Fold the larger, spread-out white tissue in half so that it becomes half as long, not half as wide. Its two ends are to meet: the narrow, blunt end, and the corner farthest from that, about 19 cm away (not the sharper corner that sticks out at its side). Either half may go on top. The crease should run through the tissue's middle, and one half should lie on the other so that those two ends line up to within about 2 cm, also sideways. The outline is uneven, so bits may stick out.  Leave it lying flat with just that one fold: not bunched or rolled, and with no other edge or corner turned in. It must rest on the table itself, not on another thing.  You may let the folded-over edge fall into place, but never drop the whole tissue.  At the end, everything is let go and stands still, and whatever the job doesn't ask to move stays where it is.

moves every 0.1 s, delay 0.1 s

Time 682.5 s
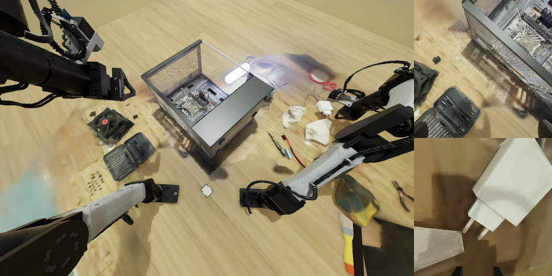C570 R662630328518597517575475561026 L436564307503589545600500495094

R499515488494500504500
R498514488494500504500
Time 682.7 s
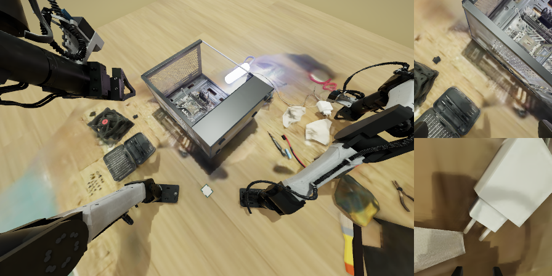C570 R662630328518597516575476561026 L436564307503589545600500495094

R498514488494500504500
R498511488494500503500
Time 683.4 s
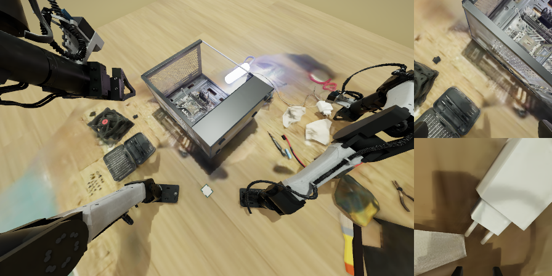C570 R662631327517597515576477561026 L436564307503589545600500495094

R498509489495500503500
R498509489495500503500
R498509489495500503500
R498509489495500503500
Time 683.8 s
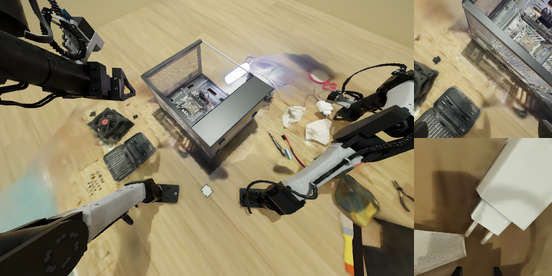C570 R662631327517597515576477561026 L436564307503589545600500495094

R498508490496500503500
R499506493497500502500
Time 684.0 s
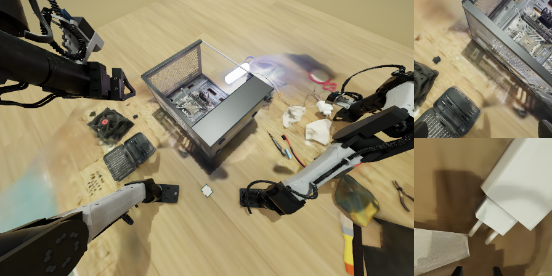C570 R662633326516598513576479562026 L436564307503589545600500495094

R499502497
hold
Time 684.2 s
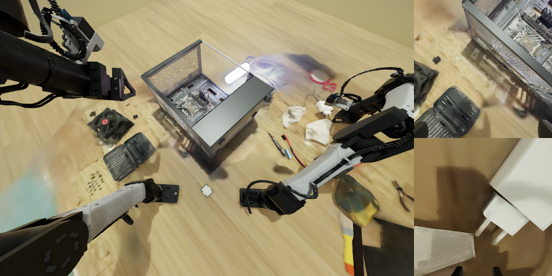C570 R662634325515598512576481562026 L436564307503589545600500495094

hold
hold
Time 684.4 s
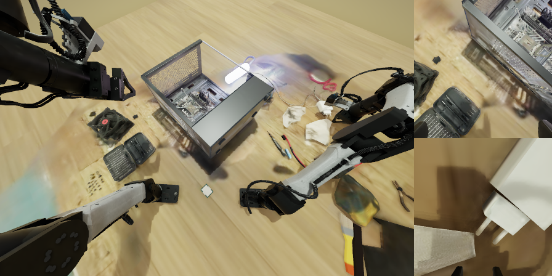C570 R662634324515598511576481562026 L436564307503589545600500495094

hold
hold
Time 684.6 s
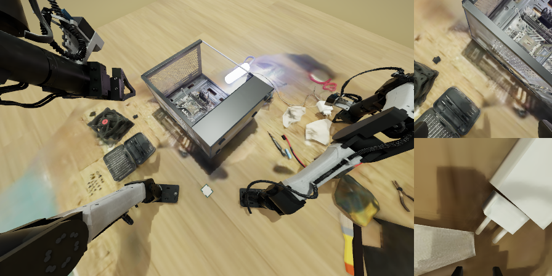C570 R662633324515598511576481562026 L436564307503589545600500495094

hold
hold
hold
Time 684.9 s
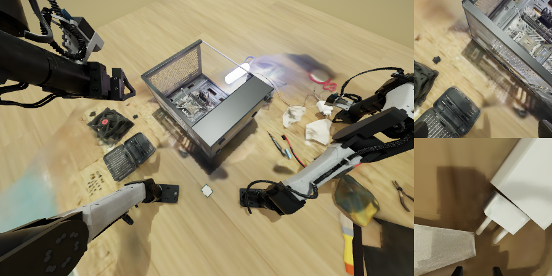C570 R662634324514598511576482562026 L436564307503589545600500495094

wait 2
R500501502
R500503504
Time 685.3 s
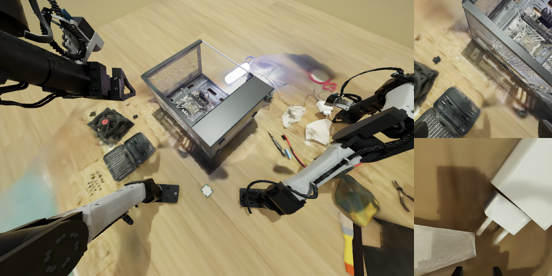C570 R662634324514598511576482562026 L436564307503589545600500495094

R499505505501499500500
R499506505
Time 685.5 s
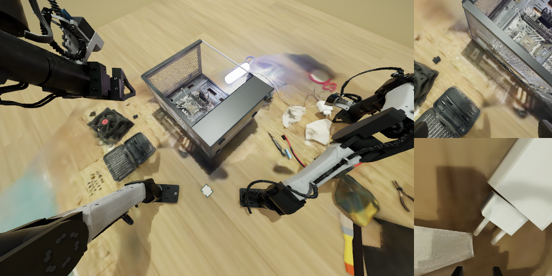C570 R662634325515598512576481562026 L436564307503589545600500495094

R499507504
R499509503
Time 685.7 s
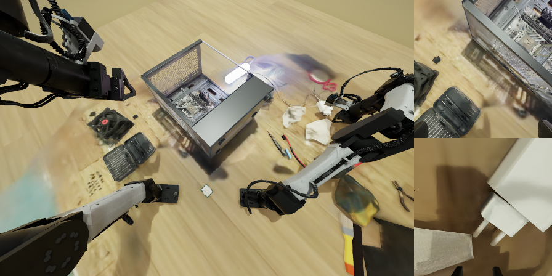C570 R662634325515598511576482562026 L436564307503589545600500495094

R500509503
R499511503
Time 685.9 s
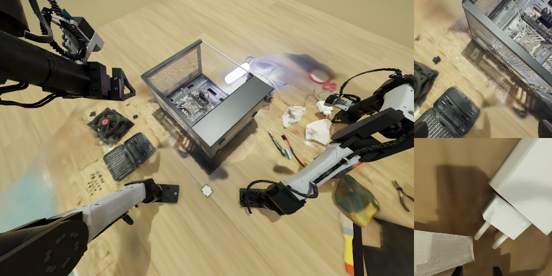C570 R662635325514598511576482562026 L436564307503589545600500495094

R499513503
R500514504
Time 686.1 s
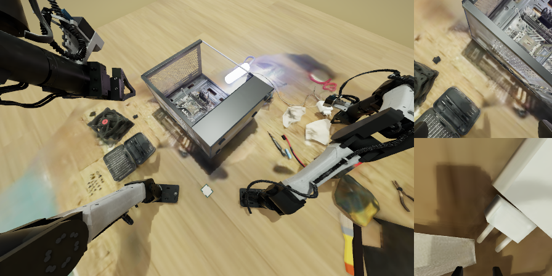C570 R662636324513599510576483562026 L436564307503589545600500495094

R501508505
R501509505
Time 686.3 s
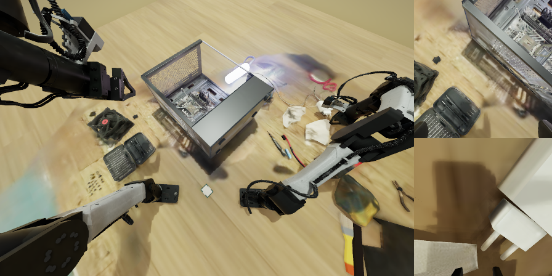C570 R662638324513599510576484562026 L436564307503589545600500495094

R500500500500500500500
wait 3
R501500501500500500495
R501499501500500500495
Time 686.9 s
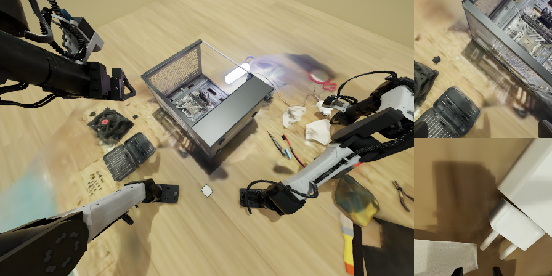C570 R662637324513599510576483562025 L436564307503589545600500495094

R500504501500500500490
R498509499500500501490
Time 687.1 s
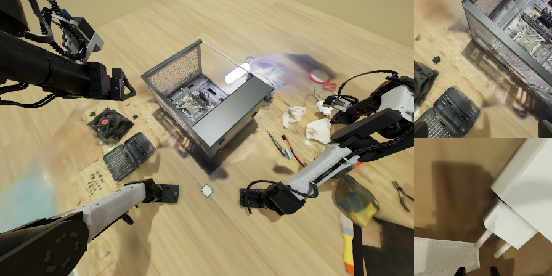C570 R663637325514598511576482562020 L436564307503589545600500495094

R498511498500500501494
R498511499
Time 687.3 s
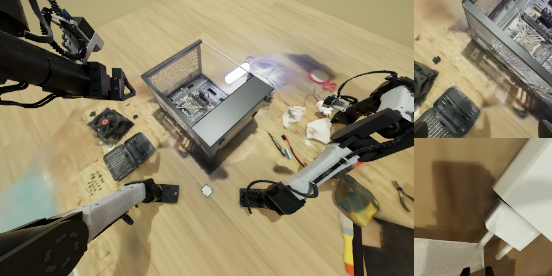C570 R662638325514599510576483562013 L436564307503589545600500495094

R497510499500500501494
R497510499499500501495
